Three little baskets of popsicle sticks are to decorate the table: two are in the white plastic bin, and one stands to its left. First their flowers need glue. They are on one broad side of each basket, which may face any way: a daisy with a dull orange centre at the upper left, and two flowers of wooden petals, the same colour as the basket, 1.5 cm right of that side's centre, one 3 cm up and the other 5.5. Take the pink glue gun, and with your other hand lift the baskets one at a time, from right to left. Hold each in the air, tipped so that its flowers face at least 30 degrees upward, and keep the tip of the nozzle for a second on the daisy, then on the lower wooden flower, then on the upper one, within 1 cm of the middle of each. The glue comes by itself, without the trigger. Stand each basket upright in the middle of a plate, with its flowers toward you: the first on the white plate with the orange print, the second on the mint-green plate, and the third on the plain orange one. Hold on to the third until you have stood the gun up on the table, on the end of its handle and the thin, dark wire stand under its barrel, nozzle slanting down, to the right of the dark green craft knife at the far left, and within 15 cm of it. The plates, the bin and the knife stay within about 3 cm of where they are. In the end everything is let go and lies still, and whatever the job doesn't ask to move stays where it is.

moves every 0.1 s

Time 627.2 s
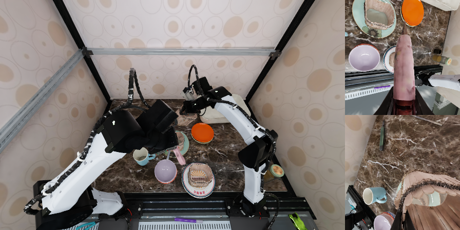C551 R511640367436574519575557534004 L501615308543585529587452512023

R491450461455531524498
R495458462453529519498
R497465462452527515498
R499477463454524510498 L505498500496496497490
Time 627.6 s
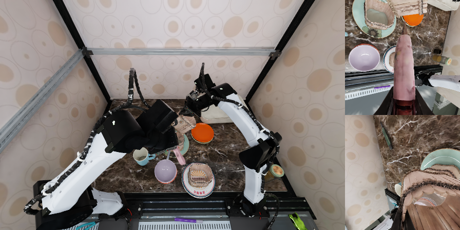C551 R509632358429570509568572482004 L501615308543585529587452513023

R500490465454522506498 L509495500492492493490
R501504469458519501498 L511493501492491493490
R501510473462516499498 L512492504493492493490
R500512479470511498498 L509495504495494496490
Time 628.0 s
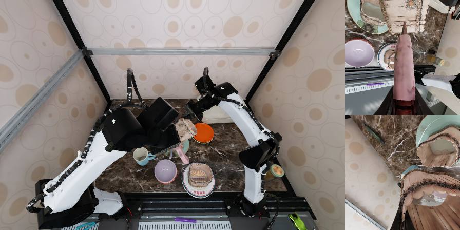C551 R510633351429571498559558444004 L503614308547584527583448521023

R499514482475507498498 L506498503497496498490
R498510486483503499498 L504499502498498499490
R498504488489501501498 L503499503
R498500490493500502498 L503499503
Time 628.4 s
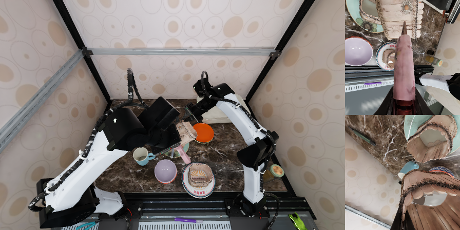C551 R510636349431572493557548434004 L504614308547584526582447523023

R498498491495499502498 L503499503
R497494492497498503498 L502500502
R497492492498498503498
R497492493498498503498
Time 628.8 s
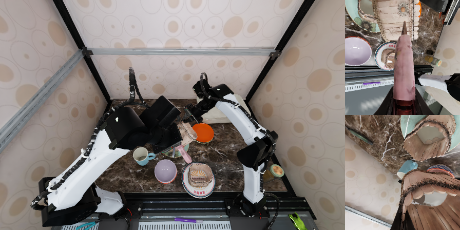C551 R510637347431572490557546432004 L505613308547584526581447524023

R498493495
R499494497
R500497499
hold
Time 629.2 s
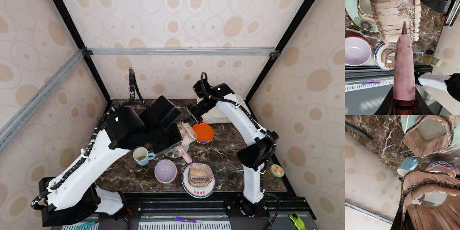C551 R510636346430570489557546432004 L505613308548584526581447524023

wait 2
L505506506500500499490
L510511513501501497490
L510518517500501498490
L508522517500501500490
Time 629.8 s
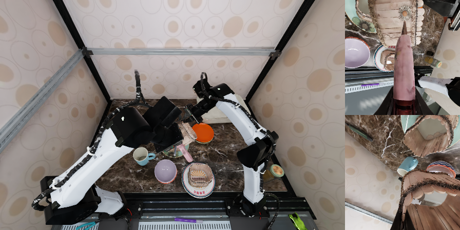C551 R510636346430570488557546432003 L506617311548584525581447525023

L507515513
L507510510
L506508509
L505508508
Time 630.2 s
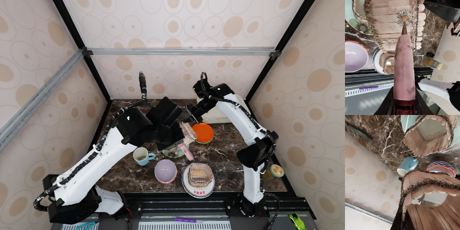C551 R510636346430570488557546432003 L507620313548584525581446525023

L503509507
L502509506
L502508505
L501506504
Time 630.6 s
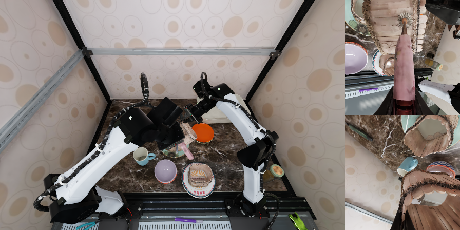C551 R510636346430570488557546432003 L508621315548584525581446525023

L501505503
L501504503
L501505502
L501505502
